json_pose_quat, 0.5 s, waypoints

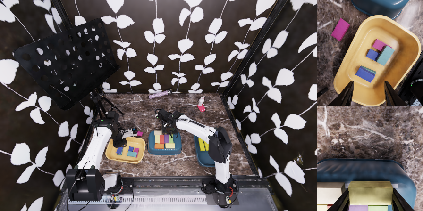R 310 -15 88, 21 0 -98, 0 -100 0, 60. L 218 271 136, 7 -20 -98, -94 -33 0, 50. Camera -101 71 899, 62 -2 -78, -1 -100 2
{"right": {"position": [0.310, -0.015, 0.088], "rotation": [0.000, 0.994, 0.002, 0.107], "gripper": 0.060}, "left": {"position": [0.218, 0.271, 0.136], "rotation": [0.059, 0.812, -0.574, 0.087], "gripper": 0.050}}

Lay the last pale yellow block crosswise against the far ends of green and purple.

{"right": {"position": [0.309, -0.017, 0.086], "rotation": [0.002, 0.994, 0.001, 0.105], "gripper": 0.052}, "left": {"rotation": [0.060, 0.812, -0.574, 0.087]}}
